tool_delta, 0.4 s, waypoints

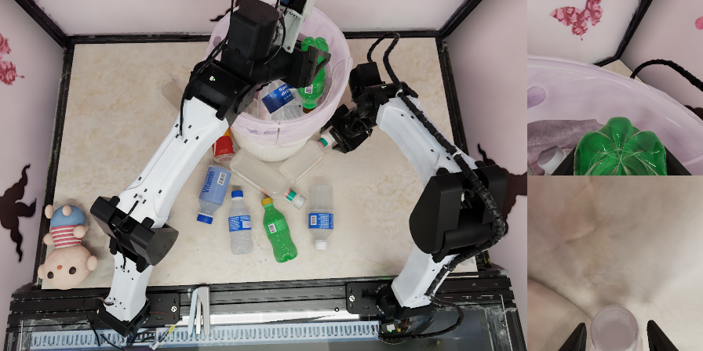R 182 725 267, -29 96 3, 63 21 -74, 51. L 100 491 355, 75 42 51, 66 -37 -65, 57. Camera 759, 1 98 22, 100 -1 0

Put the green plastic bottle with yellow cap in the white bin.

R500500505499501499499 L490497505501498500459
